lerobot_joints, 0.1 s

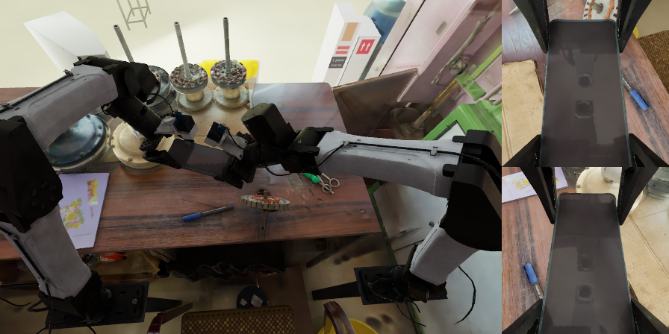R joints 51 109 78 -12 -15 -14, 292 68 129, 24 71 -66, 95 -32 0, 81. L joints -15 115 97 -77 38 96, 327 170 132, -22 -58 -79, -94 35 1, 81. Camera -26 36 652, 50 -6 -86, -6 -100 4
{"right_j1.pos": 51.4, "right_j2.pos": 108.8, "right_j3.pos": 77.7, "right_j4.pos": -12.0, "right_j5.pos": -14.9, "right_j6.pos": -13.6, "right_grip.pos": 85, "left_j1.pos": -15.0, "left_j2.pos": 114.9, "left_j3.pos": 97.3, "left_j4.pos": -76.9, "left_j5.pos": 37.8, "left_j6.pos": 96.4, "left_grip.pos": 86}

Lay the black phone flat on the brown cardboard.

{"right_j1.pos": 51.4, "right_j2.pos": 108.8, "right_j3.pos": 77.8, "right_j4.pos": -12.4, "right_j5.pos": -14.9, "right_j6.pos": -13.6, "right_grip.pos": 68, "left_j1.pos": -15.1, "left_j2.pos": 114.6, "left_j3.pos": 97.0, "left_j4.pos": -76.5, "left_j5.pos": 36.9, "left_j6.pos": 95.8, "left_grip.pos": 100}
